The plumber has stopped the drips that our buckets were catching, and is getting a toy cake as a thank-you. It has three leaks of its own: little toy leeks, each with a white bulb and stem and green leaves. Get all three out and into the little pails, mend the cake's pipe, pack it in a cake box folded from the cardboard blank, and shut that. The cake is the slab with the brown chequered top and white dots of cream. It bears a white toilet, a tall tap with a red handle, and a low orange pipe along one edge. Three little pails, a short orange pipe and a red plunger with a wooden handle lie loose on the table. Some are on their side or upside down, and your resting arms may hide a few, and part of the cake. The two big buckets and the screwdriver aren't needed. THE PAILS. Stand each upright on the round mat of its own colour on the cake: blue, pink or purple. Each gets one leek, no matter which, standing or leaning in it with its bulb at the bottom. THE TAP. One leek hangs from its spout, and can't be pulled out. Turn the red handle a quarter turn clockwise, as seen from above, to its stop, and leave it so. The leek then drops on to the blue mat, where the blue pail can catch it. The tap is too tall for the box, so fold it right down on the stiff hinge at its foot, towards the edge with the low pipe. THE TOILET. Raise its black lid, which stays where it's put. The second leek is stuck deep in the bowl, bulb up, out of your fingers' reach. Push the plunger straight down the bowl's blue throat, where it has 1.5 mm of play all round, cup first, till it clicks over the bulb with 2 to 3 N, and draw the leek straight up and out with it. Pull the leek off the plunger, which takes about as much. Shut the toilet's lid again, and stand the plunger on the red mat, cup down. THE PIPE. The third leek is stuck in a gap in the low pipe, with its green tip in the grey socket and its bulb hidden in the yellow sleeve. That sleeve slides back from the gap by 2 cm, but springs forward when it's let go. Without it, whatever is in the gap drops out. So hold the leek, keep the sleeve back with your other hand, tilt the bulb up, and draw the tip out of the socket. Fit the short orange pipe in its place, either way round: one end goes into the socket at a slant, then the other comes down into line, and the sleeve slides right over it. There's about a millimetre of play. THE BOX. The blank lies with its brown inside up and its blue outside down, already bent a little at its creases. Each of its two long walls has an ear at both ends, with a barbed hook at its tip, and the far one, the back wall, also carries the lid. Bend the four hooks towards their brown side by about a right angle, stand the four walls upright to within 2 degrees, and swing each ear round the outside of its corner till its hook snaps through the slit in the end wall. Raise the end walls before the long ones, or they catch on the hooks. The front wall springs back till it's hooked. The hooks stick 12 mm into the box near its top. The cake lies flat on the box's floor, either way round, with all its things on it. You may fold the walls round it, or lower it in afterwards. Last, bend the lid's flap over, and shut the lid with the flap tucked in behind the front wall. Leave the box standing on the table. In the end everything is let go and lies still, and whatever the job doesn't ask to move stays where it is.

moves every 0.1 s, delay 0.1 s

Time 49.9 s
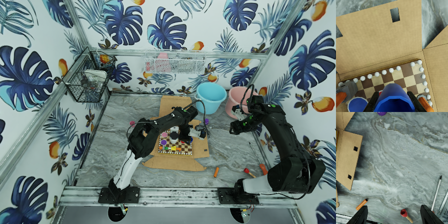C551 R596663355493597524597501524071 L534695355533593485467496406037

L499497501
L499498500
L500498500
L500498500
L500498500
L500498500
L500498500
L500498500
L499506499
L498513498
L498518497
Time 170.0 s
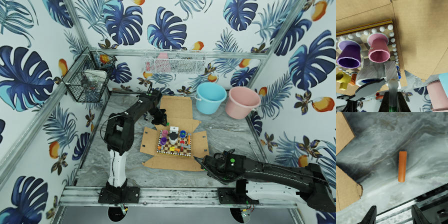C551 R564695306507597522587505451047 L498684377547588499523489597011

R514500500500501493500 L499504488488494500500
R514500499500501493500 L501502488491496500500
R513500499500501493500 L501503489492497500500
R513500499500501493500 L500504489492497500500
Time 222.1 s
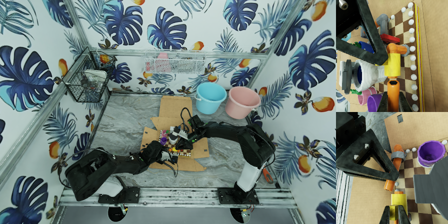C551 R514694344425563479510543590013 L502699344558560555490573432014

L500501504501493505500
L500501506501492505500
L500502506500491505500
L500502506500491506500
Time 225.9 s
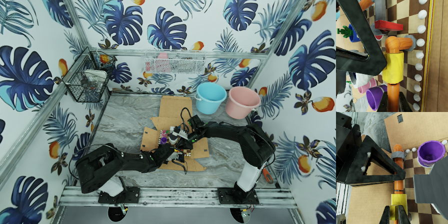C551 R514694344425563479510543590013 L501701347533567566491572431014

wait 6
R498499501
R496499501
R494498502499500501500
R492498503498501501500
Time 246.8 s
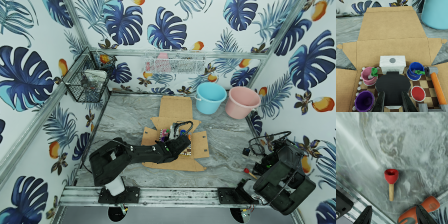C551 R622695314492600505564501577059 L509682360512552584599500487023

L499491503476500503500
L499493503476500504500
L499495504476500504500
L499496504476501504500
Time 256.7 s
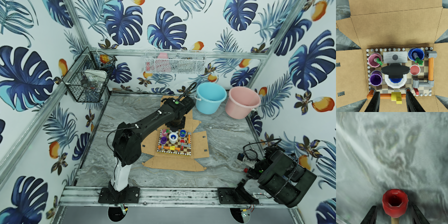C551 R620711313492600504566502576044 L509671366502594533599503486034

R500500500500499499490 L490455490508503498500
R500500500500499499490 L492456492509503497500
R500500500500499499490 L491454491509504498521
R500500500500500499490 L488456489508505500521
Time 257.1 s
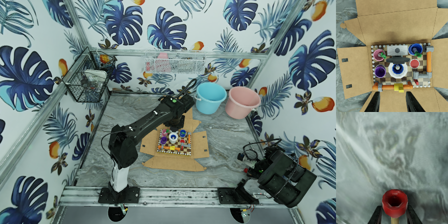C551 R620710313492600505566502576032 L506662362503594535599503484039

R500500500500500499490 L486455486508506501512
R500500500500500499490 L489462490507504500500
R500500499500500499490 L490459489510506501500
R500500499500499500490 L491457489512509502500
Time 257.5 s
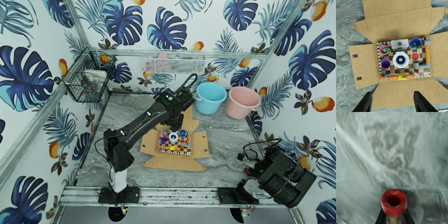C551 R620710313492600505566502576020 L503652357503593537598505479055

R500501499500499500491 L492457489514510502500
R500501499499500500495 L498462494518512502500
R500501499499500500495 L504468500522514502500
R499486499499500500495 L513478507525515502500
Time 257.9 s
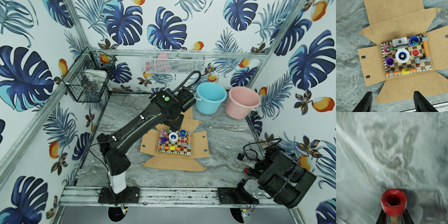C551 R621710313492600505566501576019 L502642352504589545594512469055

R499471499499500500505 L520485513527516502500
R499473499 L519487516522511499500
R485475500495503503500 L522485519523510497500
R469479500489506508500 L524482519524511495500
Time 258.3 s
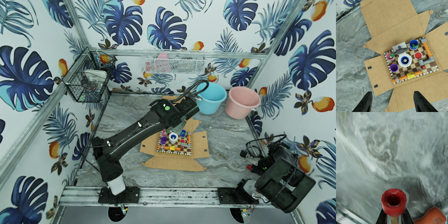C551 R622703315495600508566497575019 L504641351505582557587525456055

R470481500489507508500 L521482515522509495500
R469483502487512507500 L523480514523510495500
R464488502484515508500 L524478516524511494500
R463491502484514508500 L522480514522510494500
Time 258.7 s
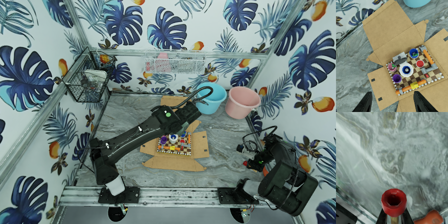C551 R612696320489599500568508573019 L509642353511573568579535450055

R463491503483517508500 L523478514523510494500
R462490504482519508500 L525476514524511493500
R465490505484517508500 L523477513522510493500
R463489506484518508500 L523475513523511493500
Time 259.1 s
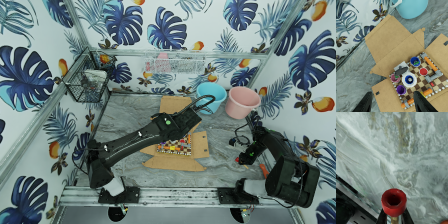C551 R601693324482598487574522564019 L513643355517564575570545445055

R461488506483519508500 L524473512524511493500
R463489505484516508500 L522473510522510493500
R462489506483517508500 L521473508521511494500
R461488506482517508500 L520474507521512495500
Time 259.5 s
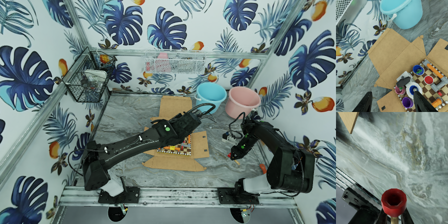C551 R590690328474594479580533550019 L518643357525554580561555444055

R463488506483515508500 L516476505519511496500
R462488506483516508500 L512479500515511499500
R461487506482516508500 L508481495511512502500
R463488506483514508500 L505484493509511502500
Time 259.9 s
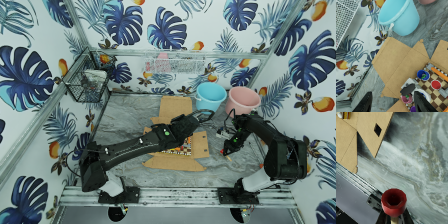C551 R579687332465589471583544535019 L521643357530549582549566443055

R462487507482515508500 L501490490505510504500
R460486507481516508500 L498496487502509507500
R464487506483514507500 L497498487500508507500
R462487507482514508500 L494501486499508509500
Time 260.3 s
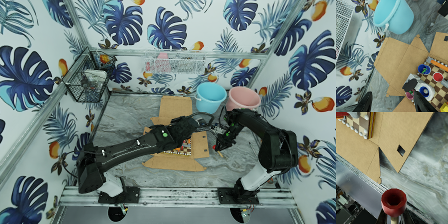C551 R567683337455582465582553519019 L519645354531553579535571439055

R461486508481515508500 L493500485498508510500
R464488508482513508500 L494496486499507508500
R462487508482514508500 L495495486499507508500
R461486509481514508500 L494497486498507509500
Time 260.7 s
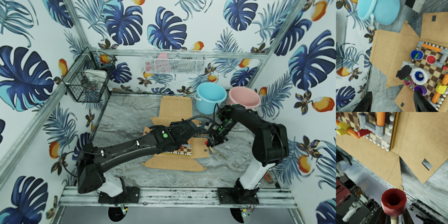C551 R557680341446574460580560503019 L516650350525563574519571433055

R464487508482513507500 L495497487498506508500
R462487510482513508500 L495500487498507509500
R461486510480514508500 L495503486497507510500
R464487510482513507500 L496504488497506509500
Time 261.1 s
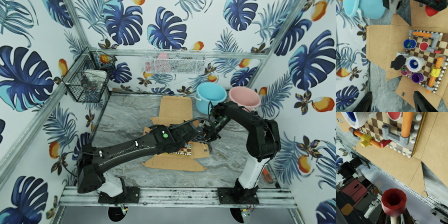C551 R545676345436565458575564486019 L512652345520570569504570428055

R463487512481513508500 L501501492499504505500
R461487513481514508500 L505499497
R464489513483513507500 L508498500501502497500
R462489514483513508500 L509495502502501495500
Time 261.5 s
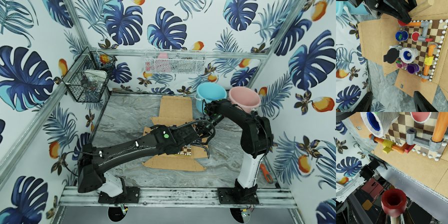C551 R534672348428554457568565468019 L510653342515574566495567426055

R463489516483513508500 L510494503502501494500
R464490518484513508500 L510494503502501494500
R474494513488509506500 L510494503502501494500
R478495512490508505500 L511494503502501493500
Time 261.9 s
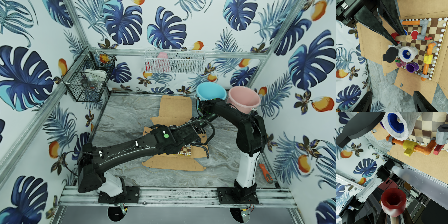C551 R525669351421546459561564454019 L510653342515574566495567426055

R480496512491507505500 L511494503502501493500
R480497511492506505500 L511494503502500493500
R482498510493505504500 L511494503502500493500
R484499509494505504500 L511494503502500493500
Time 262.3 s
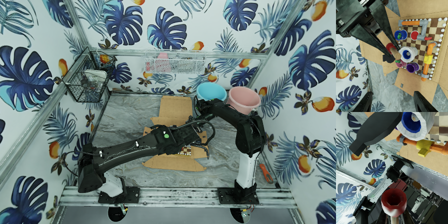C551 R519667354417540462555562445019 L510654342515574566494567426055

R486500509494504504500 L511494503502500493500
R487500508495503504500 L510494503502500493500
R488501506495503503500 L510494503502500493500
R488501506495503503500 L509494503502500494500
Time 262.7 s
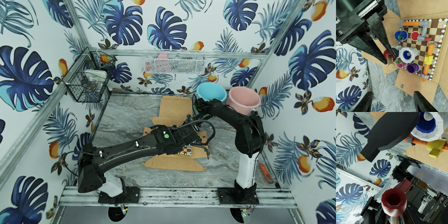C551 R516666356415537464552561440019 L510653342516573566495567426055

R491503504496502503500 L508495502502500494500
R494503502496501502500 L508495502502500495500
R496505500497500502500 L508495502501500495500
R497505499497500501500 L507496502501500495500
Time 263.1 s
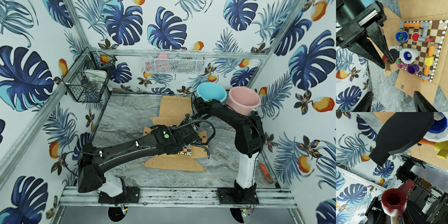C551 R515665357413535465550560438019 L510653342516573566495567426055

R497505499 L507496502501500495500
R497506499 L507496502502500495500
R497506499 L507495502502500495500
R497506498 L507495502502500495500
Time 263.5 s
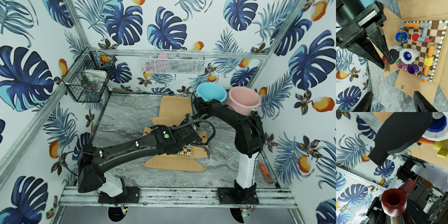C551 R515665357413535465550560437019 L511653342517573566495567426055

R498506498 L507496502502500495500
R498506498 L507496502502500495500
R498506498 L507496502502500495500
R498506498 L507496502501500495500
R498506498 L506496502501500496500
R498505499 L505497502501500496500
